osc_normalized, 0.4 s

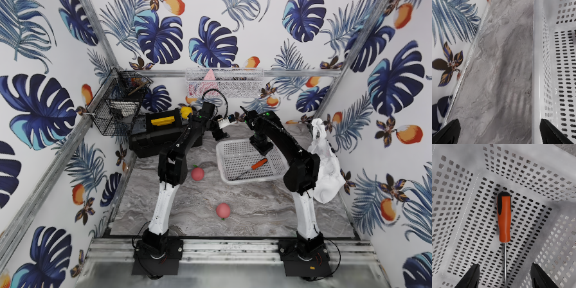R 414 -160 161, 15 -22 -97, -85 -53 -1, 50. L 551 15 166, 39 -65 -66, -92 -24 -31, 80. Camera -142 59 878, 64 1 -77, 1 -100 0

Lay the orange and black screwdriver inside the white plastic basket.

[-0.008, 0.002, -0.005, 0.003, 0.009, 0.000, -0.06, 0.000, 0.000, 0.000, 0.000, 0.000, 0.000, -0.70]
